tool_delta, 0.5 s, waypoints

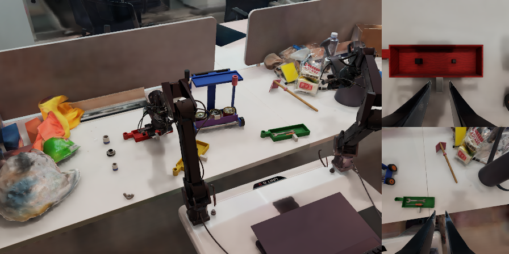R 564 704 1204, -17 82 54, 96 0 29, 17. L -143 905 1155, -18 91 38, 90 -1 44, 34. Camera 930, 0 60 80, 100 0 0

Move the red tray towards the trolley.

R500500500500500500499 L499500510500500500497
